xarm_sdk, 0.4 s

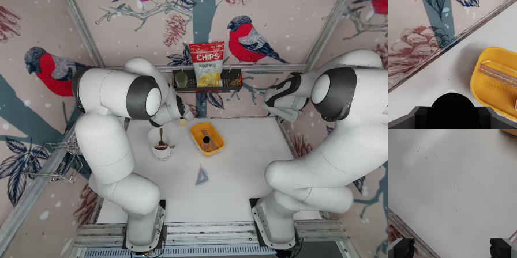R 459 -415 210, 0 1 -100, 72 70 1, 73. L 515 143 185, 28 -24 -93, -65 -76 0, 41. Camera -210 69 894, 65 0 -76, -1 -100 -1
right.set_servo_cartesian([459.5, -414.9, 209.6, 179.7, -0.2, 134.3])
right.set_gripper_position(800)
left.set_servo_cartesian([514.6, 143.1, 184.8, -180.0, -21.4, -40.3])
left.set_gripper_position(451)

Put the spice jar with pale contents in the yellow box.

right.set_gripper_position(808)
left.set_servo_cartesian([510.8, 134.4, 186.6, -180.0, -21.8, -38.4])
left.set_gripper_position(391)
